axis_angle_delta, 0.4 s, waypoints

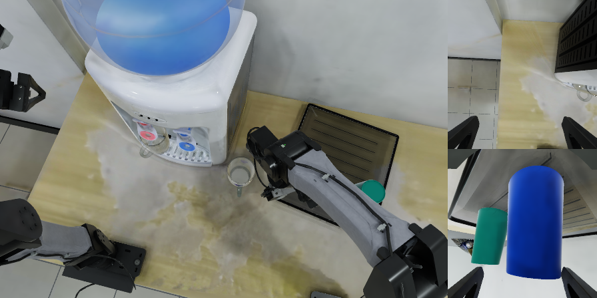R 292 -168 128, 33 -59 -74, 84 54 -6, 91. L 272 485 296, 44 -1 -90, 3 -100 2, 92. Camera 58 14 806, 34 8 -94, 22 -97 0

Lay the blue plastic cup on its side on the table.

right position: 1.1 0.3 -3.8; rotation: 0.70 -0.71 -0.05 3.4; gripper: 9.2
left position: 0.0 0.0 0.0
